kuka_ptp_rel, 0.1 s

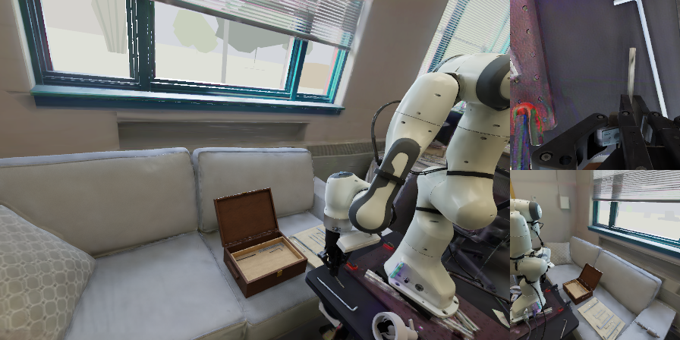R joints 50 3 10 -169 29 160 41, 119 235 366, -26 -3 -97, 17 98 -8, 5. Camera -196 864 991, 73 -53 -43, -52 -84 16

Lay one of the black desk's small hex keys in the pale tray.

PTP_REL {A1 -2.23, A2 2.52, A3 -1.59, A4 4.35, A5 -4.42, A6 -2.32, A7 -4.83}
GRIP(0.0)
